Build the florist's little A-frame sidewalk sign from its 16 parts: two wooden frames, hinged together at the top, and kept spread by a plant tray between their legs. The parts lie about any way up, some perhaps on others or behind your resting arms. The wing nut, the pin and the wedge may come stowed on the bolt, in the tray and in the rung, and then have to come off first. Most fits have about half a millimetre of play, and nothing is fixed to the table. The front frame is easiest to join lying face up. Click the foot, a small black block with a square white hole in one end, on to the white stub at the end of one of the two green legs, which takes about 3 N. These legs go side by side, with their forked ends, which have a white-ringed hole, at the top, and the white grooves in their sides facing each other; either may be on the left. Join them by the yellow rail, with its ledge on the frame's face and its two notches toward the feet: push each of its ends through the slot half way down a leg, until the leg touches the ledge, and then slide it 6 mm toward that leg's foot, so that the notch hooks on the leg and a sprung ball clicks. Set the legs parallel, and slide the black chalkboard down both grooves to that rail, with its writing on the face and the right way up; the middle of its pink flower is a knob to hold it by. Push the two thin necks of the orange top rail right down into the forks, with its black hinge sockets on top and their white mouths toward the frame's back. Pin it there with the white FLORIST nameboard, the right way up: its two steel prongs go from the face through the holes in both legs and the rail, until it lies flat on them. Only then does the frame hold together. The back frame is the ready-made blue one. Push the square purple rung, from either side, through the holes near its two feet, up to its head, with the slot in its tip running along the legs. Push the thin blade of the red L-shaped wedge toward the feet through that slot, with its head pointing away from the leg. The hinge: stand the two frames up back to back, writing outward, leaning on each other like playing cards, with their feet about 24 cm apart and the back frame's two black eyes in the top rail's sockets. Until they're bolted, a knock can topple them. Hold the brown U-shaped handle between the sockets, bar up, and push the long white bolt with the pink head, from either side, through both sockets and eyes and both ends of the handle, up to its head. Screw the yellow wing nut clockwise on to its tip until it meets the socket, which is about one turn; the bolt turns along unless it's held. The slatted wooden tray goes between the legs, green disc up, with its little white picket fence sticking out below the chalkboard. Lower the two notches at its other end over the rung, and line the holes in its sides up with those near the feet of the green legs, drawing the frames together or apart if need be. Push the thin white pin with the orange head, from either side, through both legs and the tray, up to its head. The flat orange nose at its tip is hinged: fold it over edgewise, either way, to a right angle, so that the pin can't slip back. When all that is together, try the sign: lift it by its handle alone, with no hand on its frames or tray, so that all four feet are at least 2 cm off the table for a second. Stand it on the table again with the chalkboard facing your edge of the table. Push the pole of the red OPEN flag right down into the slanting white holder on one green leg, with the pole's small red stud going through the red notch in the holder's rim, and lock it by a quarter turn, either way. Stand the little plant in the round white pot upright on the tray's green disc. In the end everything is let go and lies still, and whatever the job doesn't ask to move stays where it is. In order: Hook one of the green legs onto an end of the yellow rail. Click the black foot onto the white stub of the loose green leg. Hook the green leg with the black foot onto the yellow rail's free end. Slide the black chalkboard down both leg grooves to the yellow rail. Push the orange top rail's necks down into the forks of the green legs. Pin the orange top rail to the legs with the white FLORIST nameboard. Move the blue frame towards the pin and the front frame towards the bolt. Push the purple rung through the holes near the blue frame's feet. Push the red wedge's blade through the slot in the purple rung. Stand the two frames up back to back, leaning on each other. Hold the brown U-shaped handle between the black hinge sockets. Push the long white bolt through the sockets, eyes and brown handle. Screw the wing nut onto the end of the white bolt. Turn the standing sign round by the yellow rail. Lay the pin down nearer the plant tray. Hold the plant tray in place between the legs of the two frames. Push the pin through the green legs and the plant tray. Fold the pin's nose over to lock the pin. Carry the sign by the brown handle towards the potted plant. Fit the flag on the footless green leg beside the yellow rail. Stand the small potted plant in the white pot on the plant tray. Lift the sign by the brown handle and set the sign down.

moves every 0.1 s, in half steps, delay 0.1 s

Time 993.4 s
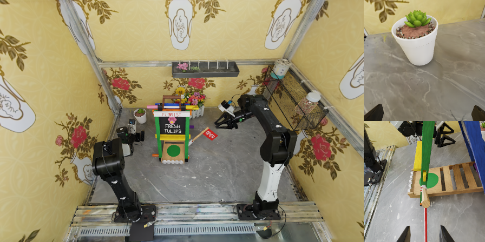C549 R542658377410542488499527596031 L421704408504541591599510492093

L489508599532472481500
L489494561527480486500
L489480533521486492500
L489474509516490495500
L490476505512494497500
